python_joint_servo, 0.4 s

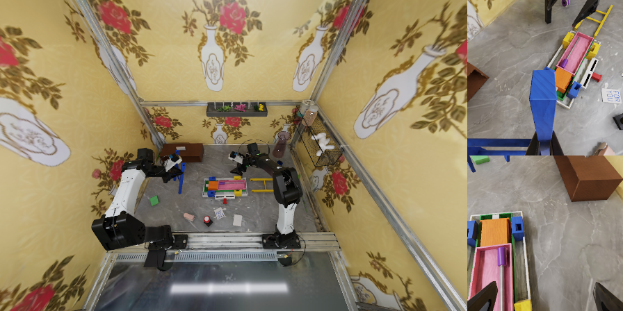R joints 18 112 82 -26 -44 -50, 413 -49 148, 18 79 -58, 98 -17 8, 93. L joints 11 78 74 -67 44 61, 293 245 253, 38 -63 -67, -85 -52 0, 10. Camera -134 -53 893, 65 0 -76, 0 -100 -1
right.servo_j([0.314, 1.956, 1.435, -0.453, -0.777, -0.877])
right.gripper.move(0.093)
left.servo_j([0.190, 1.355, 1.297, -1.164, 0.764, 1.067])
left.gripper.move(0.010)

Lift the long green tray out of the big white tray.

right.servo_j([0.452, 1.970, 1.374, -0.498, -0.665, -0.905])
left.gripper.move(0.000)
